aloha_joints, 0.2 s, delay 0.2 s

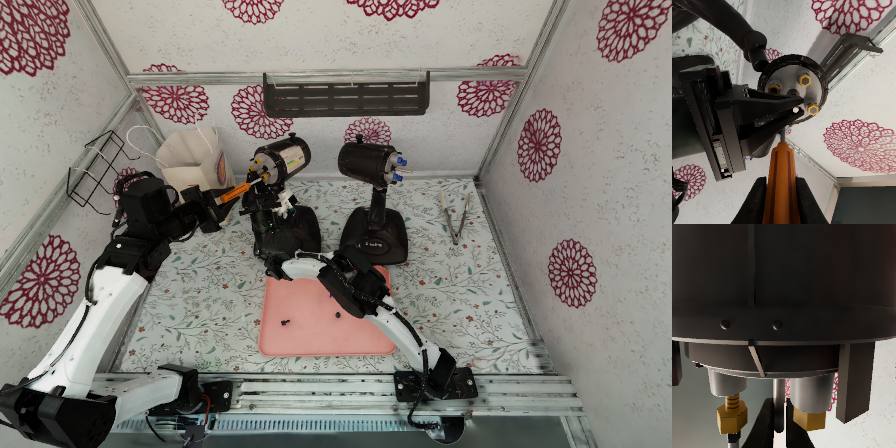R joints 52 141 103 84 31 101, 431 122 337, 76 16 63, 35 72 -60, 7. L joints -13 67 71 -21 23 -118, 346 155 369, 76 -59 -27, 52 32 79, 20. Camera -159 -76 894, 61 0 -79, -5 -100 -3
[-0.231, 1.171, 1.233, -0.371, 0.395, -2.066, 0.21, 0.909, 2.469, 1.791, 1.461, 0.545, 1.768, 0.08]

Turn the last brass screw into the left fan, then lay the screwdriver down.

[-0.237, 1.192, 1.235, -0.354, 0.396, -1.964, 0.00, 0.914, 2.464, 1.789, 1.457, 0.542, 1.770, 0.00]
